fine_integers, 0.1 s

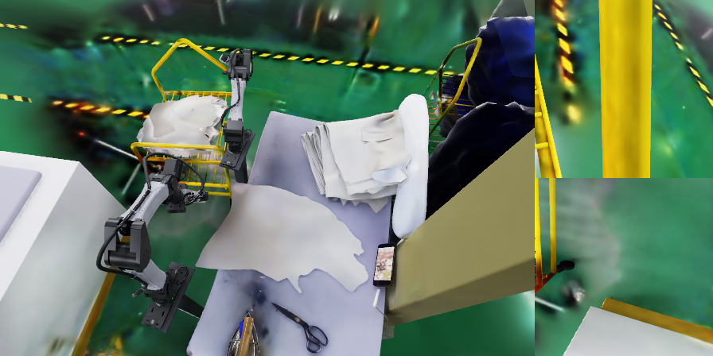R -79 -16 97, -7 17 -98, 36 -91 -19, 61. L -281 894 -26, -88 26 -39, 10 92 38, 58. Camera 387 -390 1143, -15 48 -86, 95 31 1
-7905,-1644,9731,-29036,-5552,535,6109,-28064,89425,-2575,1452,-19967,-4592,5828

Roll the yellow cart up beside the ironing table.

-7911,-1652,9735,-29025,-5521,537,6228,-28953,89985,-3213,1279,-19994,-4692,5006
